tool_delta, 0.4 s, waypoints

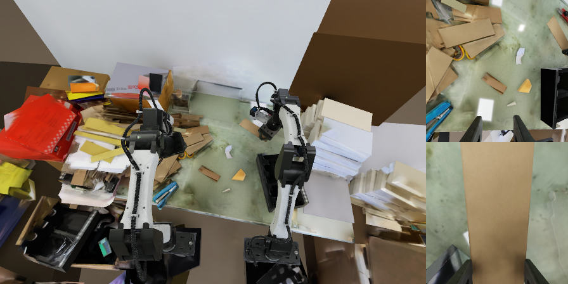R 245 891 542, -18 98 7, 64 6 77, 49. L -107 734 393, 36 84 40, 90 -42 9, 31. Camera 979, 1 87 49, 100 -1 0

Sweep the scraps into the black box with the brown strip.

R514361450529509537494 L475591582439498453499
